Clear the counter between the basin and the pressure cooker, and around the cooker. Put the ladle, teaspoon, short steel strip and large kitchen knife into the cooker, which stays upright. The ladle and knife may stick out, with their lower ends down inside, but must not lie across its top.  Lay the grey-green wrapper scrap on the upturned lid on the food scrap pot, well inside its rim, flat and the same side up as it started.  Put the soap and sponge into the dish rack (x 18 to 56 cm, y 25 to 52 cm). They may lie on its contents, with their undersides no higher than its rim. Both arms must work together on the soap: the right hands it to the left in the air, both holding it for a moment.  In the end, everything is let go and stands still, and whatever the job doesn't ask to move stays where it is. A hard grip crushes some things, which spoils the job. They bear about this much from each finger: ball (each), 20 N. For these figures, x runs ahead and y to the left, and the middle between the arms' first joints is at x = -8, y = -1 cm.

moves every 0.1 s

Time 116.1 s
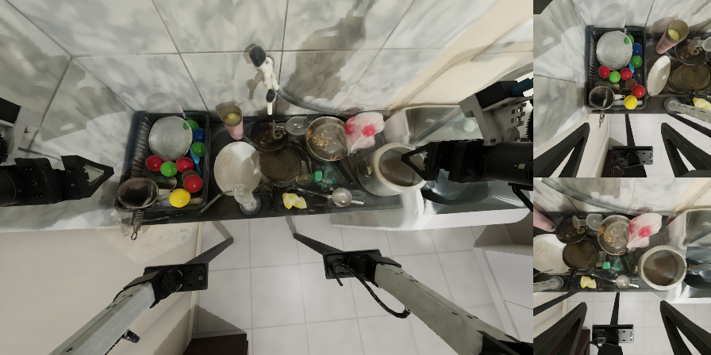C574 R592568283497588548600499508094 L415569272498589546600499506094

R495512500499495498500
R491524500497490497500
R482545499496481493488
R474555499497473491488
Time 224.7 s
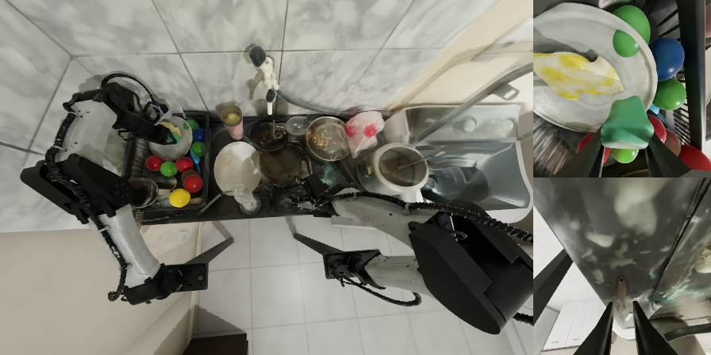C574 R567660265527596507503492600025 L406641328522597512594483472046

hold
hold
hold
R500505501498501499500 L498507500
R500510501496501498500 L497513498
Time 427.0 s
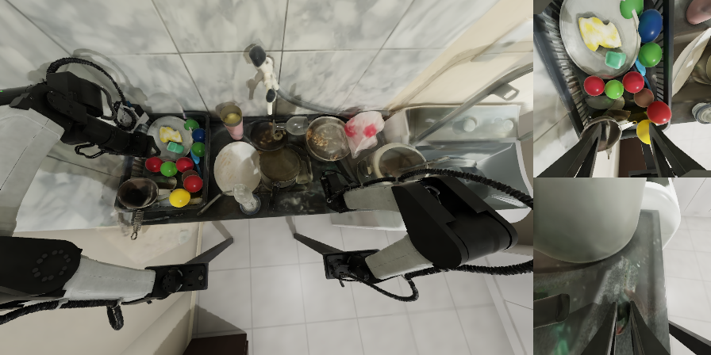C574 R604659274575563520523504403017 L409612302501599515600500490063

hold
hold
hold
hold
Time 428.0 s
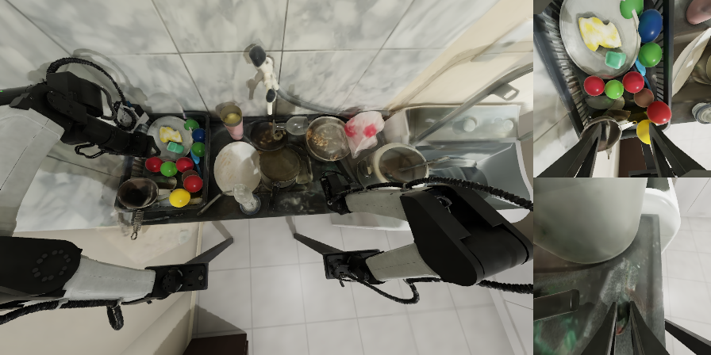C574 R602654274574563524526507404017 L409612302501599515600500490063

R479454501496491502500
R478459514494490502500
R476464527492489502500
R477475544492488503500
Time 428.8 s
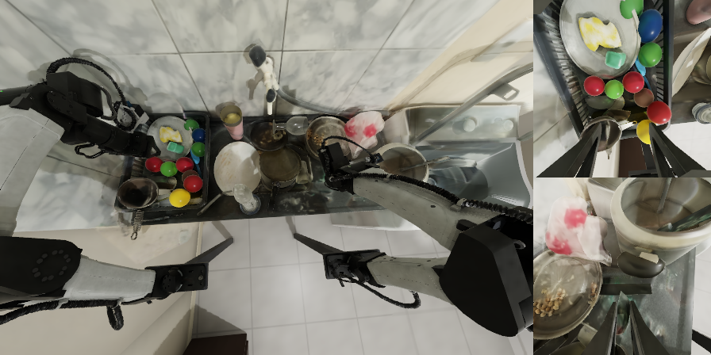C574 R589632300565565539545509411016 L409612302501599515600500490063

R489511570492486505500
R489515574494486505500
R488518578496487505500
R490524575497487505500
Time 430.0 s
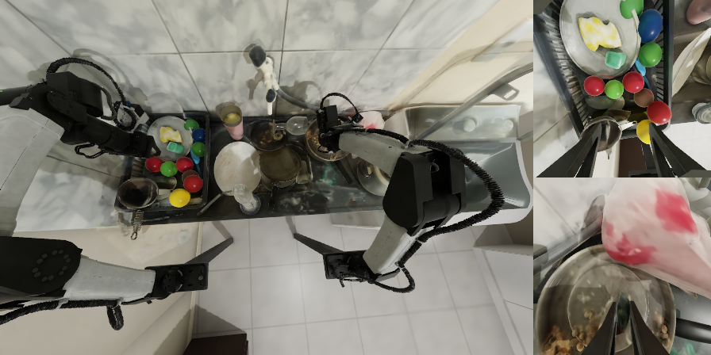C574 R585640336556570544560502420016 L409612302501599515600500490063

R498511515501497504500
R499510513501498504500
R499507509501498503500
R498502506
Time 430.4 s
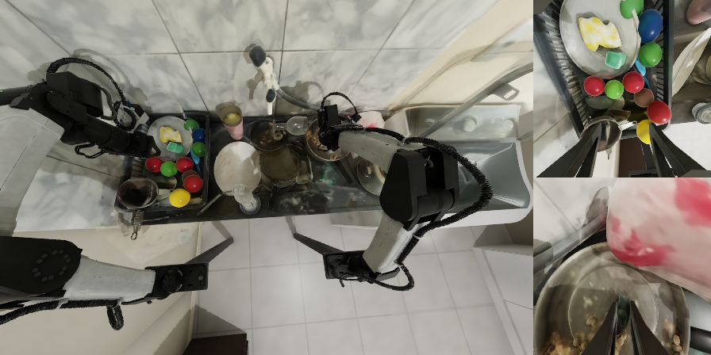C574 R585643339553572545561504421016 L409612302501599515600500490063

R498499503
R499499501
hold
hold
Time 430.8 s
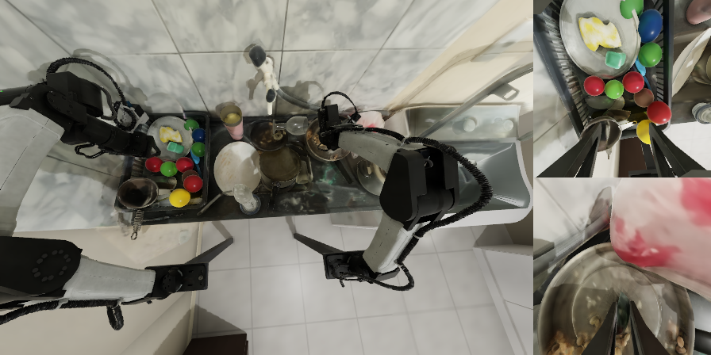C574 R585643340552572546562505422016 L409612302501599515600500490063

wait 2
R500504499
R500509499501501499500
R500513499
R500518498
R501516496
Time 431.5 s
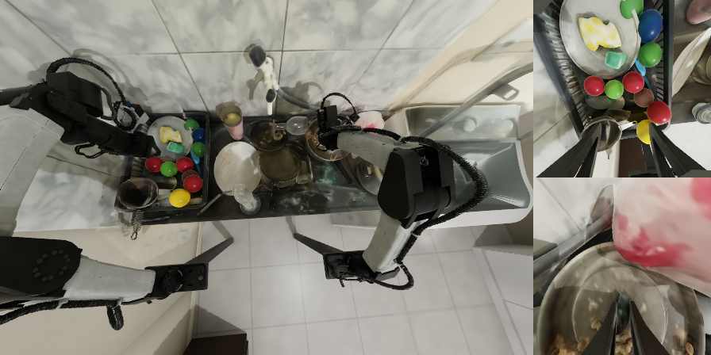C574 R584645341552571547562507422016 L409612302501599515600500490063

R502512495
R502508494
R502507494
R502507493499501498514
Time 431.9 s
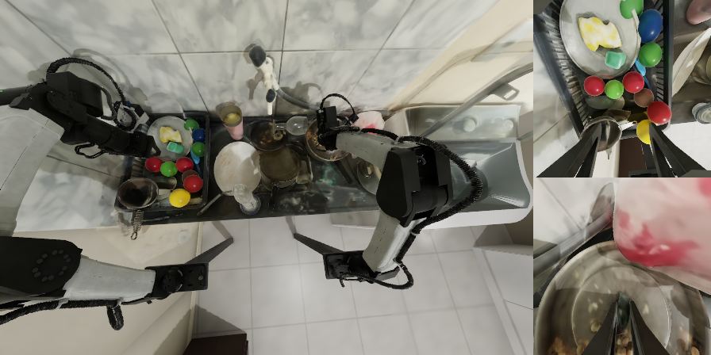C574 R584646342552571548562508422019 L409612302501599515600500490063

R502507492499501498514
R502507492498501498508
R503504495
R502501498
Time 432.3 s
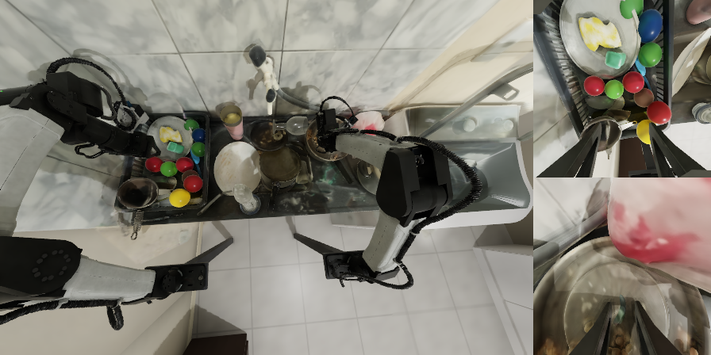C574 R585648340552571547562506422030 L409612302501599515600500490063

R502500498
R502500498
hold
R501489499
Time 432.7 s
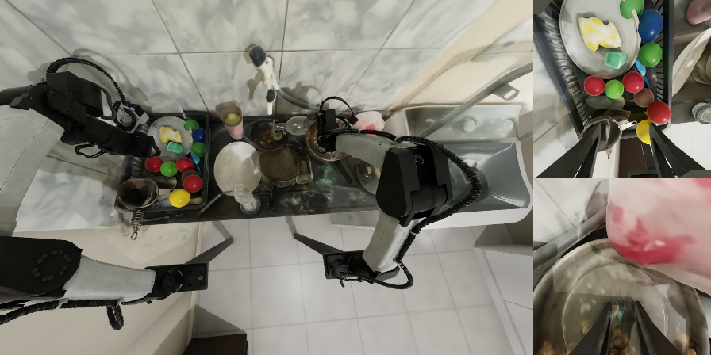C574 R585648340553571547562506421030 L409612302501599515600500490063

R500478499
R500465492499502500500
R500452487500503500500
R500440471500507501500
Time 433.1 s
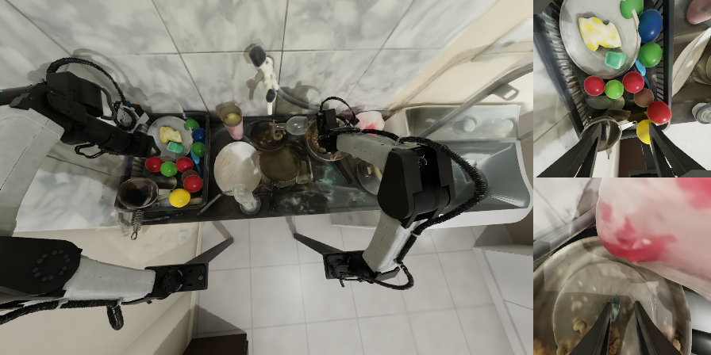C574 R586645337555572542560501420030 L409612302501599515600500490063

R499430458501510502500
R499432440500513502500
R501442426497515501500
R503455424494516501500
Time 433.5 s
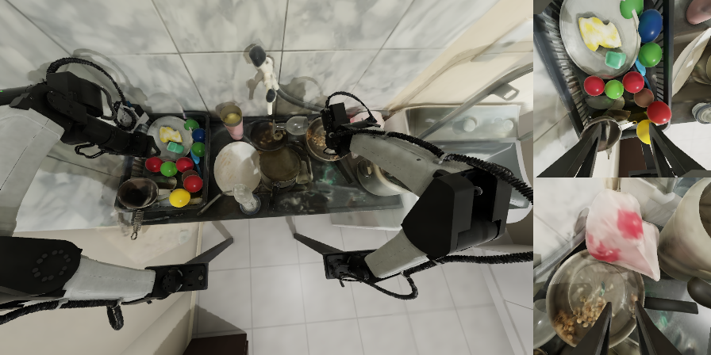C574 R586628323558572537550504414030 L409612302501599515600500490063

R505462427494516500500
R505468439495513500500
R505472447496511500500
R504477464497507500500
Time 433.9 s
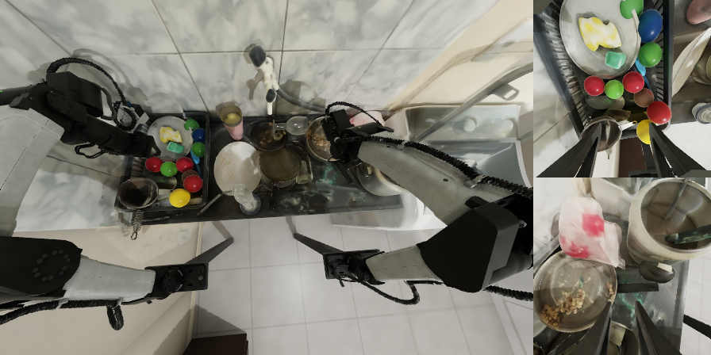C574 R587622308562574526539500408030 L409612302501599515600500490063

R503481476498504500500
R502485483
R501485486
R501485488
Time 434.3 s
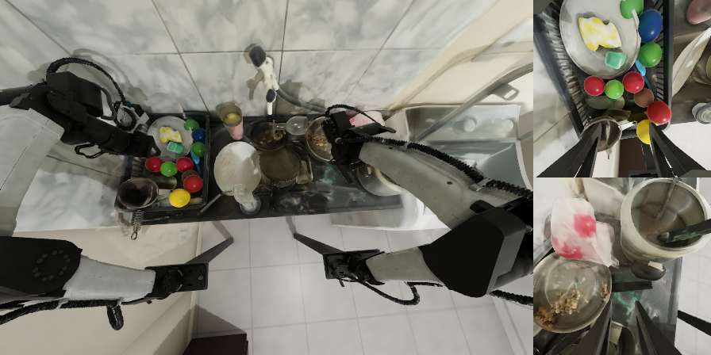C574 R587621305563574524537499407030 L409612302501599515600500490063

R500484489
R500486491
R500492493
R500498496
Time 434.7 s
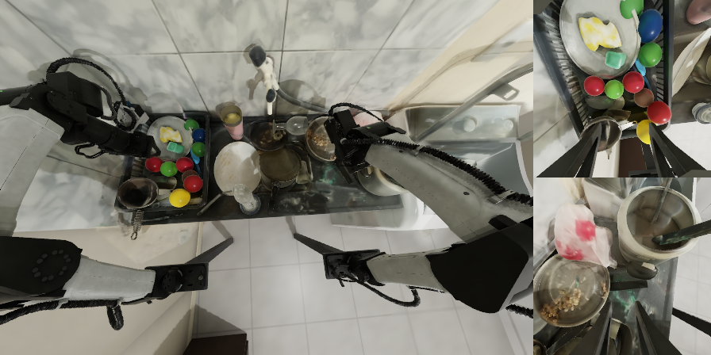C574 R587617303562574524537500407030 L409612302501599515600500490063

R500501498
hold
hold
hold
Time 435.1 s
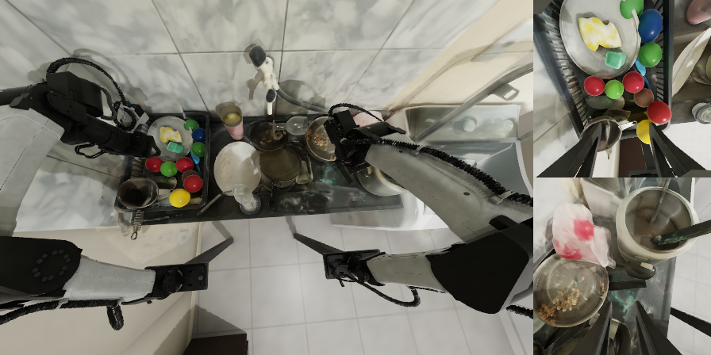C574 R587617302563574524537499407030 L409612302501599515600500490063

hold
hold
hold
hold
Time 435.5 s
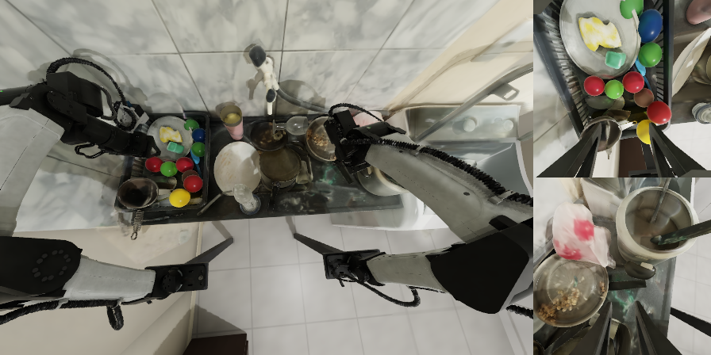C574 R587617302563574524537499407030 L409612302501599515600500490063

hold
hold
hold
hold
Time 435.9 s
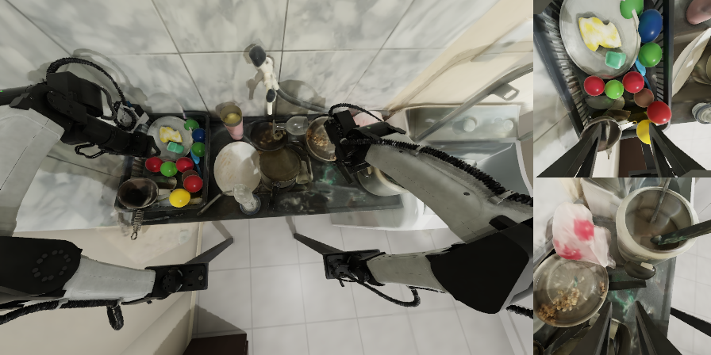C574 R587617302563574524537499407030 L409612302501599515600500490063

hold
hold
hold
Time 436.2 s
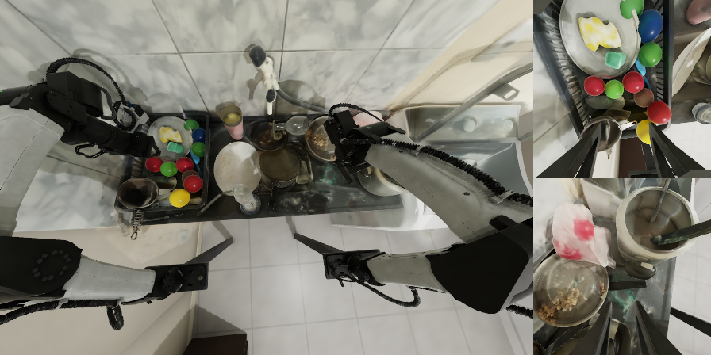C574 R587617302563574524537499407030 L409612302501599515600500490063

hold
hold
hold
hold
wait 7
done
